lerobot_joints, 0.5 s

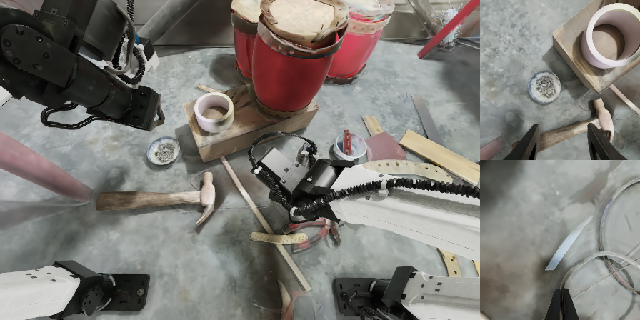R joints 50 92 50 -37 21 68, 234 -124 37, 38 -10 -92, -33 -94 -3, 3. L joints -22 86 86 -67 -3 -6, 322 191 225, 39 -10 -92, -26 -96 -1, 48. Camera 55 0 562, 45 1 -89, 2 -100 -1
{"right_j1.pos": 49.9, "right_j2.pos": 92.5, "right_j3.pos": 49.5, "right_j4.pos": -36.6, "right_j5.pos": 21.1, "right_j6.pos": 67.7, "right_grip.pos": 3, "left_j1.pos": -21.9, "left_j2.pos": 86.4, "left_j3.pos": 86.1, "left_j4.pos": -66.6, "left_j5.pos": -3.0, "left_j6.pos": -5.8, "left_grip.pos": 51}

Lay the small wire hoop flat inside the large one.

{"right_j1.pos": 36.3, "right_j2.pos": 87.3, "right_j3.pos": 41.1, "right_j4.pos": -27.1, "right_j5.pos": 16.1, "right_j6.pos": 54.3, "right_grip.pos": 0, "left_j1.pos": -21.9, "left_j2.pos": 86.4, "left_j3.pos": 86.1, "left_j4.pos": -66.6, "left_j5.pos": -3.0, "left_j6.pos": -5.8, "left_grip.pos": 51}
